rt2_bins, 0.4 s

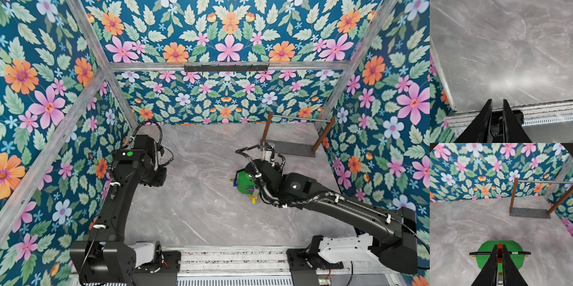R 286 -108 275, 88 -6 -47, -8 -100 -2, 8. L 251 294 205, 25 -4 -97, -17 -98 0, 18. Camera -114 71 888, 63 0 -78, -2 -100 -1

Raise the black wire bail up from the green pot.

0 143 95 130 127 129 122 255 128 128 128 128 128 128 207
